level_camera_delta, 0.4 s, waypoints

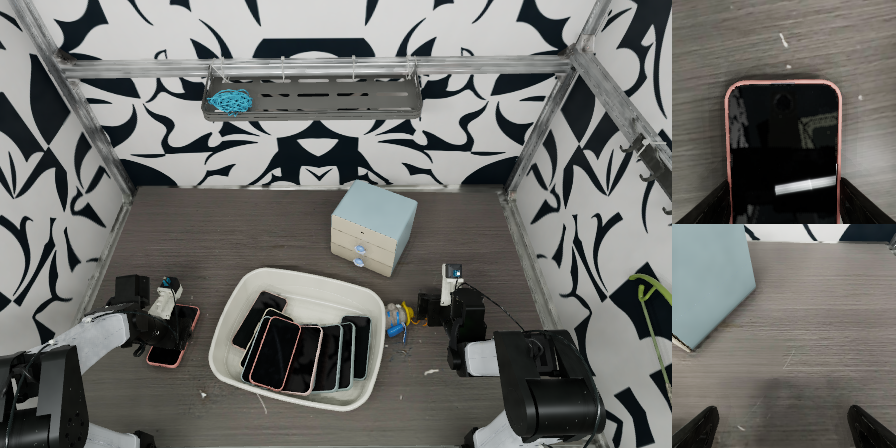R 253 860 468, -2 53 85, 100 0 2, 91. L -375 891 382, 6 94 33, 99 -1 -15, 74. Camera 910, 0 78 62, 100 0 0

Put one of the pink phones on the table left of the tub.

R500500500 L502496509505501500516
